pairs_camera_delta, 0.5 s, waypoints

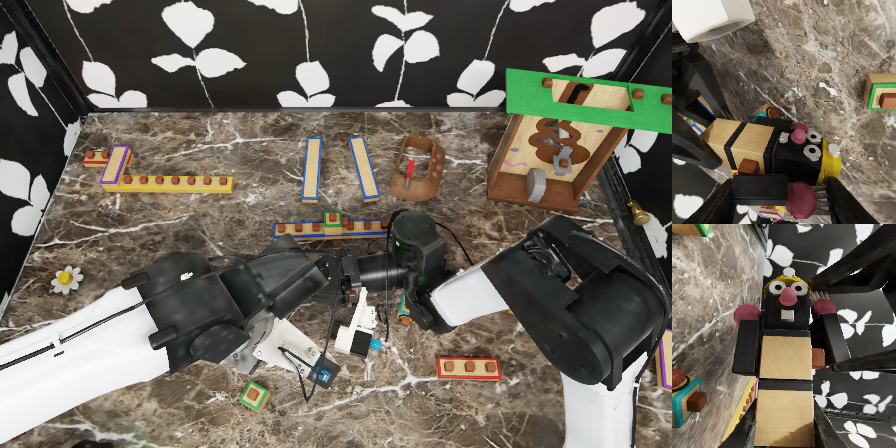R -55 92 644, -99 16 -3, -4 -46 -89, 31. L -95 127 584, 3 19 98, -56 82 -14, 64. Camera 712, -1 -53 -85

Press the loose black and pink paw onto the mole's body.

R: position x=+0 y=+0 z=-2 rotation rx=+0.3 ry=-0.3 rz=-0.1 grip=-31 | L: position x=-1 y=+1 z=+6 rotation rx=+0.1 ry=-1.4 rz=+0.3 grip=-41
